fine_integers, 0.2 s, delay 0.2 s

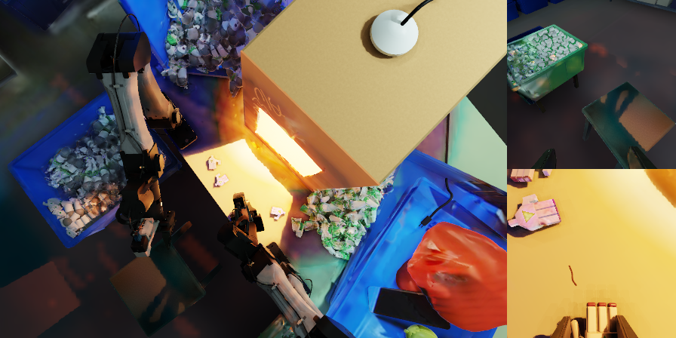R 23 -65 28, 31 58 -75, 91 -41 6, 34. L -219 -4 173, -51 -74 -44, -82 57 -1, 54. Camera 79 -42 974, 4 6 -100, 80 -60 0
2264,-6497,2812,-22173,-14730,-8808,3391,-21850,-427,17316,9590,-18419,6107,5434

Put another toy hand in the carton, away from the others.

7577,-2911,8490,-23972,-10212,-10459,2882,-21843,-429,17313,9604,-18396,6107,5522
